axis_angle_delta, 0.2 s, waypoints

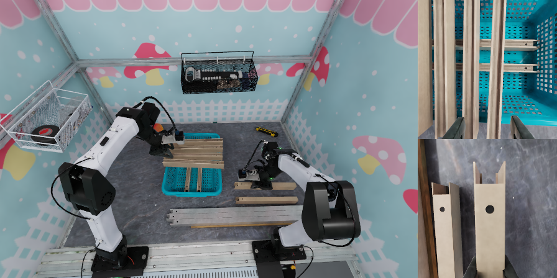R 247 -244 72, 2 35 -93, 100 -4 0, 19. L 355 120 204, 3 -47 -88, -100 2 -5, 44. Camera -90 -22 795, 65 -3 -76, -4 -100 1

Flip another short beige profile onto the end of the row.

right position: -1.4 -0.3 -0.8; rotation: -0.53 0.33 0.78 1.9; gripper: 0.0
left position: -1.0 0.5 -1.3; rotation: 0.67 0.63 -0.39 4.9; gripper: 4.4
